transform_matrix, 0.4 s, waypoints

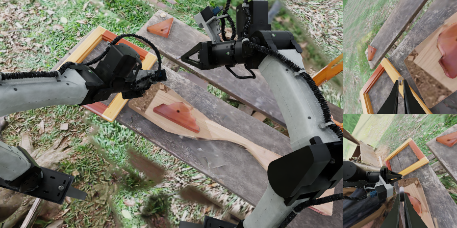R 399 -3 231, 7 78 -63, 71 -48 -52, 9. L 370 101 105, 65 -37 -66, -75 -46 -48, 10. Camera -5 17 712, 43 -5 -90, 26 -95 17
right matrix: 0.706 0.705 0.067 0.399 0.408 -0.482 0.775 -0.003 0.579 -0.520 -0.628 0.231; gripper: 0.009
left matrix: 0.125 -0.750 0.650 0.370 -0.810 -0.456 -0.370 0.101 0.573 -0.480 -0.664 0.105; gripper: 0.010

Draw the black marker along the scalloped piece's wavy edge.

right matrix: 0.801 0.586 0.121 0.406 0.431 -0.705 0.564 -0.018 0.416 -0.399 -0.817 0.192; gripper: 0.000
left matrix: 0.296 -0.778 0.553 0.374 -0.810 -0.512 -0.286 0.130 0.506 -0.364 -0.782 0.099; gripper: 0.000
